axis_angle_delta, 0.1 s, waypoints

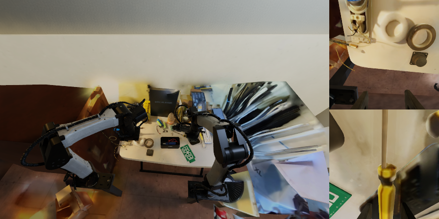R 289 -230 22, 1 0 -100, 95 -33 1, 35. L 190 118 136, 0 0 -100, 9 -100 0, 45. Camera -126 -69 826, 62 3 -79, 8 -100 2

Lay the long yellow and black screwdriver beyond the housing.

right position: 0.0 0.1 -0.3; rotation: 0.41 0.81 -0.41 0.6; gripper: 2.2
left position: 0.0 0.0 0.0; rotation: -0.83 0.56 0.05 0.4; gripper: 4.6
